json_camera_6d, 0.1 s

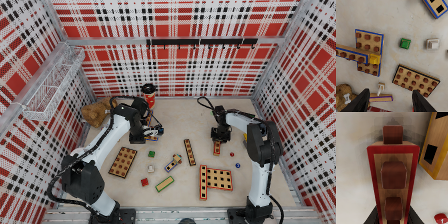R 286 174 995, 1 65 76, 97 17 -16, 31. L -126 119 823, 8 45 89, -2 89 -45, 59. Camera 899, -1 -64 -77
{"right": {"position": [0.286, 0.174, 0.995], "rotation": [0.233, -0.741, 0.630, 0.973, 0.173, -0.156], "gripper": 0.031}, "left": {"position": [-0.126, 0.119, 0.823], "rotation": [0.996, -0.021, -0.083, -0.019, 0.891, -0.454], "gripper": 0.059}}

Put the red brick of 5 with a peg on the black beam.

{"right": {"position": [0.284, 0.161, 0.979], "rotation": [0.225, -0.741, 0.632, 0.974, 0.172, -0.145], "gripper": 0.017}, "left": {"position": [-0.126, 0.119, 0.823], "rotation": [0.996, -0.021, -0.083, -0.019, 0.891, -0.453], "gripper": 0.059}}
